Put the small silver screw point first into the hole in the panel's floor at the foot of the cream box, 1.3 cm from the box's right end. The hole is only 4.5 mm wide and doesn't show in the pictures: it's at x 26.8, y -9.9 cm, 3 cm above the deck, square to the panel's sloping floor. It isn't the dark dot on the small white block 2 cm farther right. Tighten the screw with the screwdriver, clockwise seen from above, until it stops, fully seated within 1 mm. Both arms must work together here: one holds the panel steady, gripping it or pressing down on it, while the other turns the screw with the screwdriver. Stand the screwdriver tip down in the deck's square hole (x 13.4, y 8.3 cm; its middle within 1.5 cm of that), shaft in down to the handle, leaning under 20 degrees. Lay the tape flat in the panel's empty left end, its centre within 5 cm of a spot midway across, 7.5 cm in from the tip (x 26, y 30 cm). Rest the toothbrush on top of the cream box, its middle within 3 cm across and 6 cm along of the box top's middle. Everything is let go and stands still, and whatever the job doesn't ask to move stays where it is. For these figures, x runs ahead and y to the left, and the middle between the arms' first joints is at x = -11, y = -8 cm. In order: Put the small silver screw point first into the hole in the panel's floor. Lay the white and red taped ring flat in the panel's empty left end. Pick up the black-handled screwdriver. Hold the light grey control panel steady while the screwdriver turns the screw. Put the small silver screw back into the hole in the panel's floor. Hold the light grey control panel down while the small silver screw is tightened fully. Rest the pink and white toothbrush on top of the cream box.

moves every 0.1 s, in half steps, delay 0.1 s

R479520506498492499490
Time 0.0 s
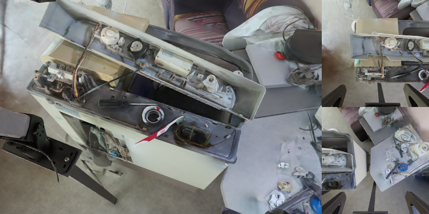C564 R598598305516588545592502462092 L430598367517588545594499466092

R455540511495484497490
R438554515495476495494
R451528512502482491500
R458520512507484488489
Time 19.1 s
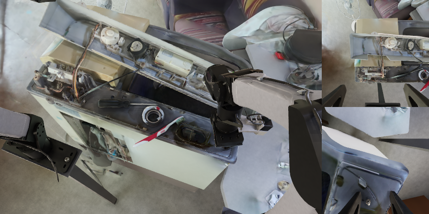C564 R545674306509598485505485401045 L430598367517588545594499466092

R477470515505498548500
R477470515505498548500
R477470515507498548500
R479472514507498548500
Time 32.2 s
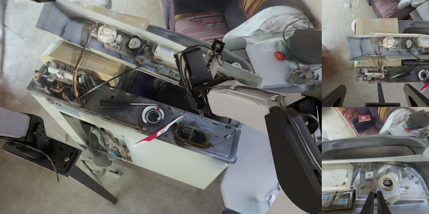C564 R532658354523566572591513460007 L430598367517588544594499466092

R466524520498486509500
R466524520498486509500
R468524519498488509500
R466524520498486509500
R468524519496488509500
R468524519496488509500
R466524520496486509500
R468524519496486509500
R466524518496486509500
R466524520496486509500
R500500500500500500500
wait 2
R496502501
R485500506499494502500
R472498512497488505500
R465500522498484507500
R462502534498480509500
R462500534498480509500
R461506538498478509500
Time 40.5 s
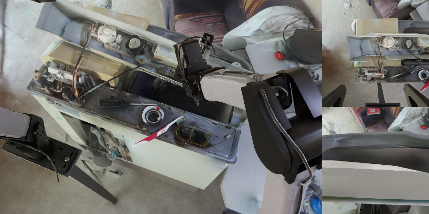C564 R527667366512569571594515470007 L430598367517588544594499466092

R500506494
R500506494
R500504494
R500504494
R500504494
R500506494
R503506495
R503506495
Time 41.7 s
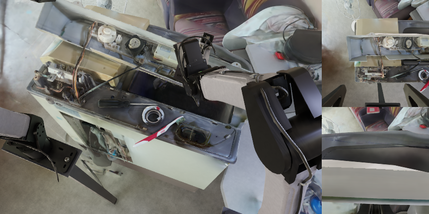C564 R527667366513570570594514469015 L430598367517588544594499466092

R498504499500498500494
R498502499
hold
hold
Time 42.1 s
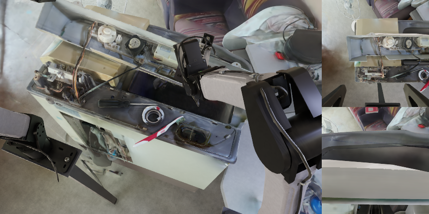C564 R527668365514570570594513469012 L430598367517588544594499466092

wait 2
R498492499
R499484498503498503500
R499476496505498505500
R499468496507498504500
R498468494505498505500
R498470494
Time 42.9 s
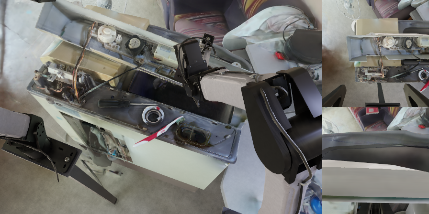C564 R527667365513569571594514469012 L430598367517588544594499466092

R499470496
R497470497
R497470497
R498472499
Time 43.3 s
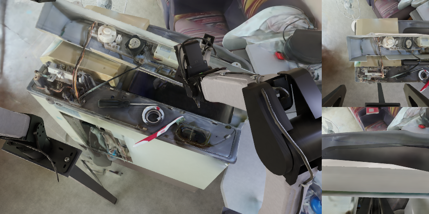C564 R528667365513570571594514469012 L430598367517588544594499466092

R496476501
R496488501
hold
hold
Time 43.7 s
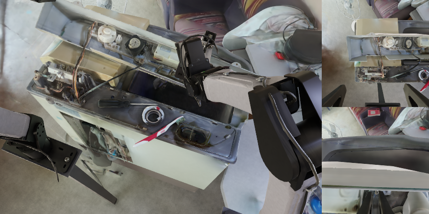C564 R527663365512568572594516470012 L430598367517588544594499466092

hold
R502502499502500499500
R502500499504502499500
R502498499508502498500
R502490506510502497500
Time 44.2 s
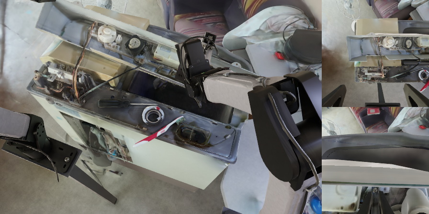C564 R528665364512569571594515470012 L430598367517588544594499466092

R501484510514502498495
R498476515518502497495
R500476515520504496500
R500472515520504496500
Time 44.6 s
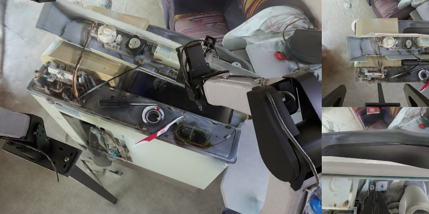C564 R528666362512569571594514470005 L430598367517588544594499466092

R498470515520504496500
R498470515516504498500
R498472515516504498500
R498472515514504498500
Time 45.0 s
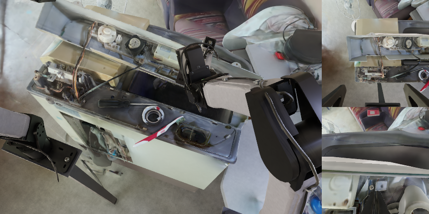C564 R528666363513567573595514470005 L430598367517588544594499466092

R499476513512504499500
R500484508508502500500
R502490506
hold
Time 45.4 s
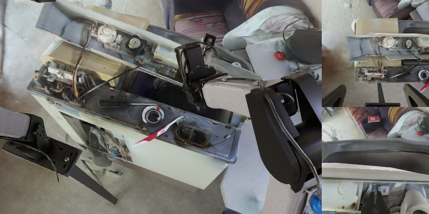C564 R528663364514563577594515470005 L430598367517588544594499466092

hold
R499504498
R499504498
R499504498
R499504498
R499504498
R499504498
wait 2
R503506503
R504506507498502501500
R506508513
R507510517
R502512514
R495516512
R495516512
R496516514
R497514513
R497514513
R499516513
R500516515
R499514513
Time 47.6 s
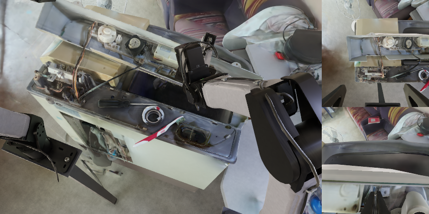C564 R528663365514562577594515470005 L430598367517588544594499466092

R500510508
R499504504
hold
hold
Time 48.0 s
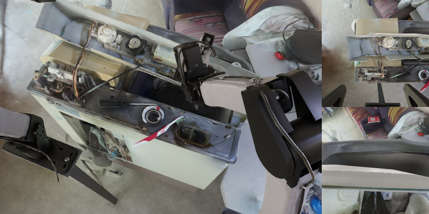C564 R527664366514563577594515470005 L430598367517588544594499466092

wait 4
R499506498
R500508500498500499500
R500508500
R500504500
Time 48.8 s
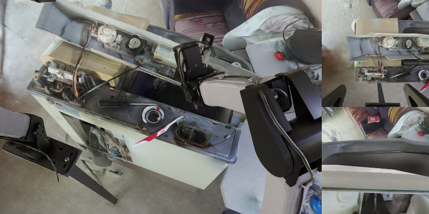C564 R527665366515563576594515470005 L430598367517588544594499466092

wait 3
R501502498
R501506498
R499506498
R501506498
R501504498
R501504498
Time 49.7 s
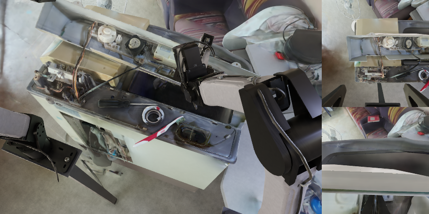C564 R527666367515563576594515469005 L430598367517588544594499466092

R501504498
R501504498
R501504498
hold
R502504499
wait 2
R499504498
R501506498498498499500
R499506498
R497506497
R495506497
R497506497
R498504499
R498504499
R498504499
R498504499
R498504499
R498504499
R498504499
R497504497
R499504496
R499504496
R499504496
R496504495
R495504495
R495504495
R495504495
R495504495
R495504495
R495504495
R495504495
R497504497
hold
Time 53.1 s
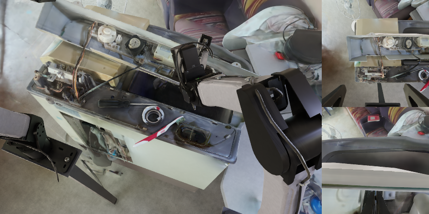C564 R526666366515563576594514470005 L430598367517588544594499466092

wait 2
R504488499502500501500
R507478496
R510466493503500503500
R516454489
R524442481499500504500
R529430477495498505500
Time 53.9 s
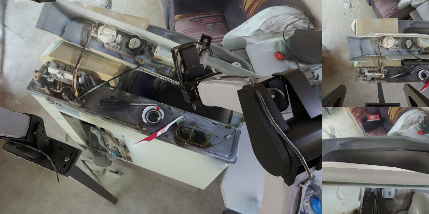C564 R526666365515565575595513470005 L430598367517588544594499466092

R537424475497498505511
R543424477499500504511
R545438477501500504521
R540454474502500501516
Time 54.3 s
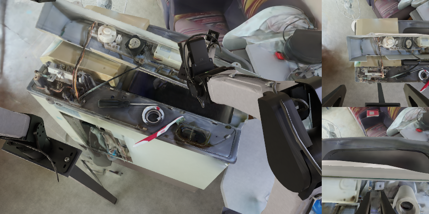C564 R530659362513569572594513470018 L430598367517588544594499466092

R537464477504498501508
R535470484
R540470487506504498515
R544472488505506496515
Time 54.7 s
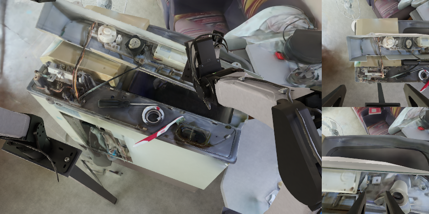C564 R530658359508570571595516473033 L430598367517588544594499466092

R554472485507508494509
R562476483506510492500
R560478483506510492500
R553480487506510492500
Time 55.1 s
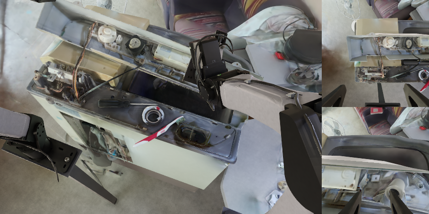C564 R532656358507570571595517474045 L430598367517588544594499466092

R545480491506510492500
R542480494507510494500
R540480495507510494500
R540480495507510494500
R540480495507510494500
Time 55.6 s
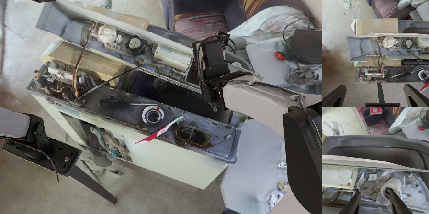C564 R533656357507570571595517474045 L430598367517588544594499466092

R533480499505508495500
R516480504505504496500
R496476507508498500500
R490478507507498502500
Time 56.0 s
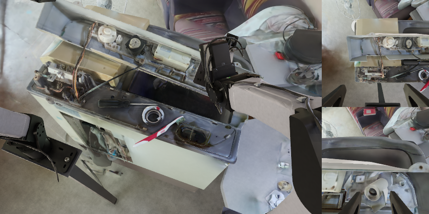C564 R540656355514570570594513469045 L430598367517588544594499466092

R489484505505498503500
R491492505
R493494506
R493496506
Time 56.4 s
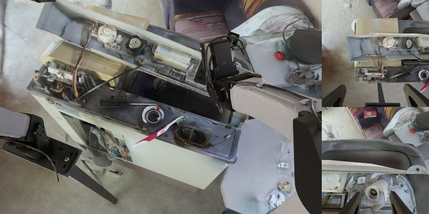C564 R540655356514569572594513469045 L430598367517588544594499466092

R493496506
R493496506
R493496506
R493496506
R493496506
R495496505
R495496505
R495496505
R494504508
R496510509498500501500
R497518511
R499526511493500498500
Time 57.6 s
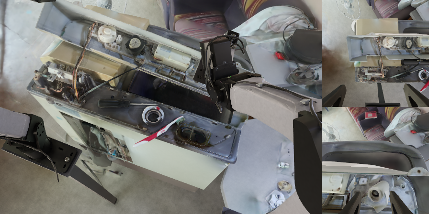C564 R539654356513568572594514470045 L430598367517588544594499466092

R500540506491500496500
R501546504489500497500
R503544503489500497500
R503534503491500498500
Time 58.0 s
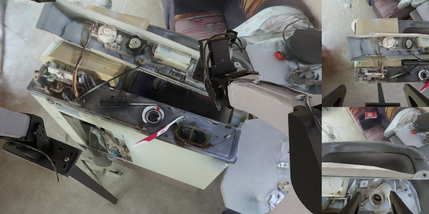C564 R539655358513568572594514470045 L430598367517588544594499466092

R502528501493500498500
R504526499493500498495
R504526499493500498495
R504526499493500498495
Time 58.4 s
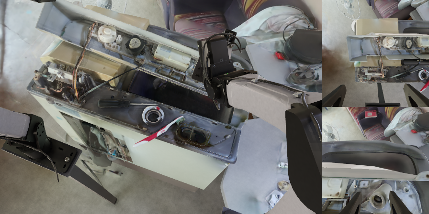C564 R538656358513568572594513470042 L430598367517588544594499466092

R504526499493500498495
R503522497494500500495
R504514499496500499495
R502506499498500501495
